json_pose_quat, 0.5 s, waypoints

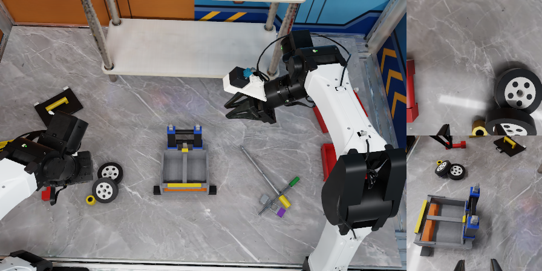R 354 -108 202, -7 81 -58, 100 8 0, 23. L 240 245 87, 28 5 -96, 17 -99 -1, 38. Camera -43 -40 890, 43 -1 -90, 2 -100 2
{"right": {"position": [0.354, -0.108, 0.202], "rotation": [0.338, -0.602, -0.653, -0.311], "gripper": 0.023}, "left": {"position": [0.240, 0.245, 0.087], "rotation": [0.015, -0.986, -0.084, -0.143], "gripper": 0.038}}

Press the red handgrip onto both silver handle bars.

{"right": {"gripper": 0.024}, "left": {"position": [0.238, 0.321, 0.104], "rotation": [0.000, -0.996, -0.081, -0.036]}}
